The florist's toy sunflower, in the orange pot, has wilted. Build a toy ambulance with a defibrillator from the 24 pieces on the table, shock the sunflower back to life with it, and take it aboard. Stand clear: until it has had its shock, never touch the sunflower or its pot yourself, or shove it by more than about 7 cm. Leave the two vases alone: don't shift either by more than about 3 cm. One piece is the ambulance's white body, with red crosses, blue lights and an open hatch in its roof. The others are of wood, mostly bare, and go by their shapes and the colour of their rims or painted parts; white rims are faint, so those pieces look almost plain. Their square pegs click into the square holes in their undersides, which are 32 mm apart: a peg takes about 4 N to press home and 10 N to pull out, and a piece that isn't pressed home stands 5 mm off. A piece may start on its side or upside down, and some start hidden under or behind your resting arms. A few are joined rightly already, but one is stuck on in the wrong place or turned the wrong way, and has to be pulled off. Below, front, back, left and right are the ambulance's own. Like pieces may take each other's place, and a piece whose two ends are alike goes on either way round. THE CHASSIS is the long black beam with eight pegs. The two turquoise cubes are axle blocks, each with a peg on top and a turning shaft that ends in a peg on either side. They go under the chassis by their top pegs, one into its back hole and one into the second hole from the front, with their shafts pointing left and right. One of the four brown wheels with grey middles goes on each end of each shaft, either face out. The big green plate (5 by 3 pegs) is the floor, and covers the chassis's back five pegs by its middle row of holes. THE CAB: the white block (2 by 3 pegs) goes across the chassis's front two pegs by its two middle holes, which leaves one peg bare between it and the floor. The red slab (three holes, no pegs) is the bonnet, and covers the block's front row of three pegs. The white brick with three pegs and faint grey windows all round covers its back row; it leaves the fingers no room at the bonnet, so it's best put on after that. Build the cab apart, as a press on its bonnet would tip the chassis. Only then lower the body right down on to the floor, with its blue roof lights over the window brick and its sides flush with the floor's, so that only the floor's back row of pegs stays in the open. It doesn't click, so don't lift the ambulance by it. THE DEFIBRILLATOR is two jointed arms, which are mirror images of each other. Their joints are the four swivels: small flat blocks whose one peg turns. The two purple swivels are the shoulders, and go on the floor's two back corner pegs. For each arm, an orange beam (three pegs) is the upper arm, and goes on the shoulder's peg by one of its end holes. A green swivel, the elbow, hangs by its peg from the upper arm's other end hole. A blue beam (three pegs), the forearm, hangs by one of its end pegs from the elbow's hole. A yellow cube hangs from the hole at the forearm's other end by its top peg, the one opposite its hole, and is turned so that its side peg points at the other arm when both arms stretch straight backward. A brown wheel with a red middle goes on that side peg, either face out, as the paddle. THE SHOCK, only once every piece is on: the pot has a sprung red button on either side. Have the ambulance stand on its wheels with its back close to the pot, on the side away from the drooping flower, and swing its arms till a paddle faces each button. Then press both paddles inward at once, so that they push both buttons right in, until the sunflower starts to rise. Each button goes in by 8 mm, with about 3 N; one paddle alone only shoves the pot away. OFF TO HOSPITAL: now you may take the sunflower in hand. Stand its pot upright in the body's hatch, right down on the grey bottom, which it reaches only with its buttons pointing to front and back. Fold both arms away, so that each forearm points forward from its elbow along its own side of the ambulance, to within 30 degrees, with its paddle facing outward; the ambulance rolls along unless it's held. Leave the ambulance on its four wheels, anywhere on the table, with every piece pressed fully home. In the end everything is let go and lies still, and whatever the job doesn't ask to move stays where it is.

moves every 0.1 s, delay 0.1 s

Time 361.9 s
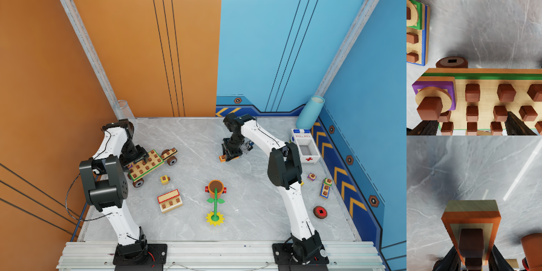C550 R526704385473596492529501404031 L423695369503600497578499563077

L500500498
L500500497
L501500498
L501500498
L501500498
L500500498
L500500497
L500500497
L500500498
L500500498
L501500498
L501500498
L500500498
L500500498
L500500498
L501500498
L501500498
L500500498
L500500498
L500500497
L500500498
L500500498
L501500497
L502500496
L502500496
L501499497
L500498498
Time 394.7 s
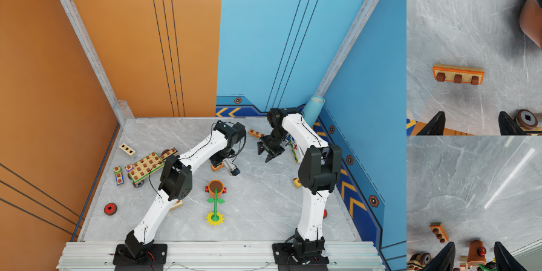C550 R568690376476596486549500413047 L517698377488597521416501446063

R499486492 L502523504500506504500
R499486492 L502518503500503503500
R499486492 L502514503500502503500
R498485492 L502511503
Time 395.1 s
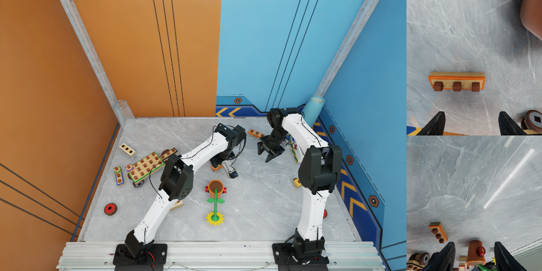C550 R568690376476596486549499413047 L517701378488597521413500450063

R499485492 L502511502
R499487493 L503511502
R499490494 L503511502
R499492495 L503511502
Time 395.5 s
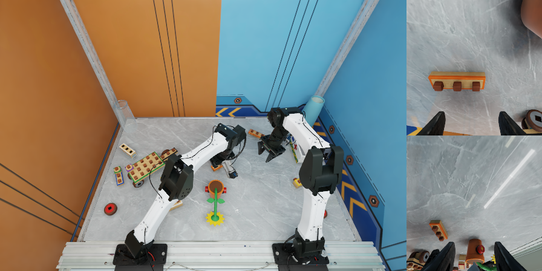C550 R568688375476596487549500413047 L517701378488597521413500450063

R499492495 L503511502
R499492495 L503511502
R499492495 L503511502
R499492495 L503511502
R499492495 L503511502
R499492496 L503511502
R499494497 L503511502
R499497499 L503511502
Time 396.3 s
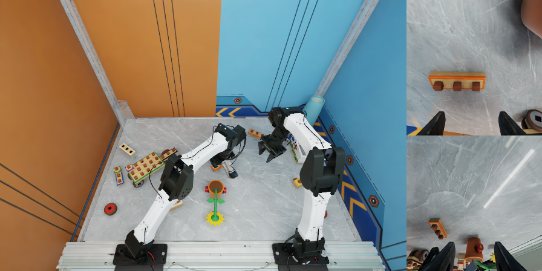C550 R568687374476596487550501413047 L517701378488597521413500450063

L503511502
L503511502
L503511502
R498499501 L503511502
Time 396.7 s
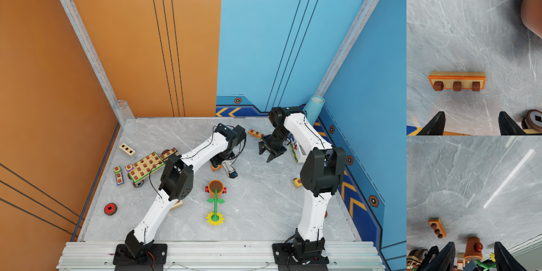C550 R568687374476596487550500413047 L517701378487597521413500450063

L503509502
L502505502
L502500502
L503498502
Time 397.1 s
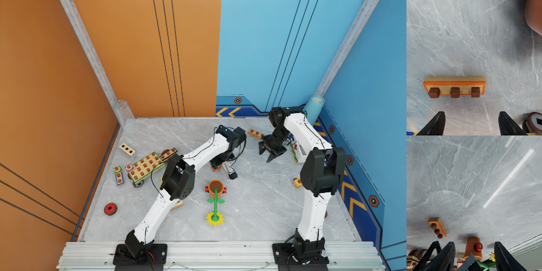C550 R568687374476596487550500413047 L517704378486597520413498450063

R498499501 L503499501
L503499501
L503506505
L503512507
L504513507
L503515507501500500500
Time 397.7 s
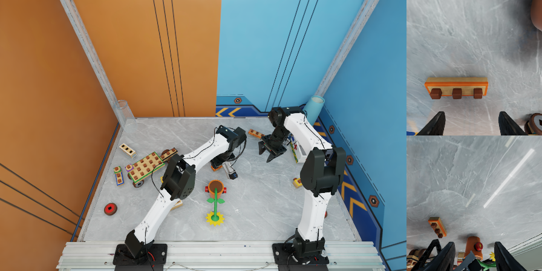C550 R568686374476596487550501413047 L518706379486597521413498451063

L501514507
L500513506
L498515505
L497515503
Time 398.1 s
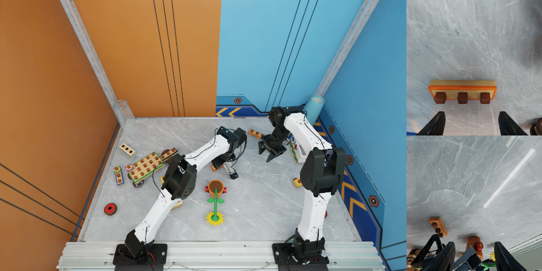C550 R568686374476596487550501413047 L519707381488597523413500451063

L496516503
L496516503
L495515503
L495513502
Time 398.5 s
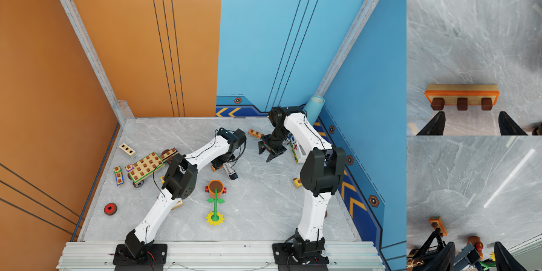C550 R568686374476596487550501413047 L519710381487597522413500451063

L496511501
L496509500
L496508500
L496508499
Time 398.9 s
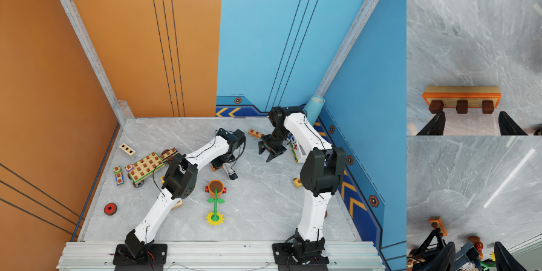C550 R568686374476596487550501413047 L519711382487597522413500451063

L496507500
L496507500
L496507500
L496507500
L496507500
L496507499
L497505499
